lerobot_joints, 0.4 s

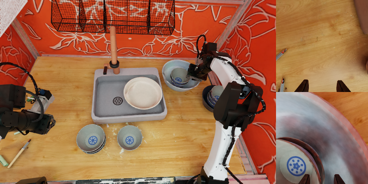R joints -8 132 117 -54 -7 10, 533 -360 79, 36 7 -93, -26 -95 -17, 32. L joints 5 63 52 -58 7 18, 238 305 146, 37 -10 -92, -25 -97 0, 38. Camera 0 0 717, 56 -7 -83, -3 -100 7
{"right_j1.pos": -8.4, "right_j2.pos": 132.1, "right_j3.pos": 117.1, "right_j4.pos": -54.0, "right_j5.pos": -6.9, "right_j6.pos": 10.0, "right_grip.pos": 35, "left_j1.pos": 5.1, "left_j2.pos": 62.7, "left_j3.pos": 52.1, "left_j4.pos": -58.2, "left_j5.pos": 7.3, "left_j6.pos": 18.5, "left_grip.pos": 41}

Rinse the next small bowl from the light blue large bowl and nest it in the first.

{"right_j1.pos": -8.5, "right_j2.pos": 132.2, "right_j3.pos": 117.2, "right_j4.pos": -54.1, "right_j5.pos": -7.1, "right_j6.pos": 9.4, "right_grip.pos": 0, "left_j1.pos": 5.1, "left_j2.pos": 62.7, "left_j3.pos": 52.1, "left_j4.pos": -58.2, "left_j5.pos": 7.3, "left_j6.pos": 18.5, "left_grip.pos": 42}
